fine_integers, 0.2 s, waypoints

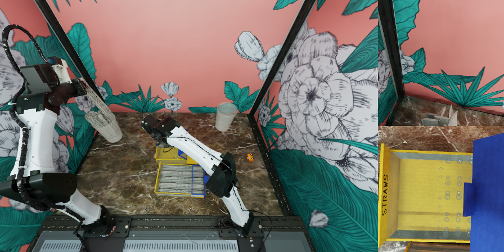R 340 31 195, 45 -2 -89, 1 -100 2, 0. L 488 414 435, 93 11 -35, 17 -98 12, 13. Camera -52 -61 799, 64 -1 -77, 0 -100 1
34014,3128,19546,30380,175,7182,0,48765,41424,43525,25586,3288,17810,1298

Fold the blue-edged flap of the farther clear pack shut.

34088,3216,19928,30476,120,7324,0,48793,41427,44640,25134,3397,18396,996
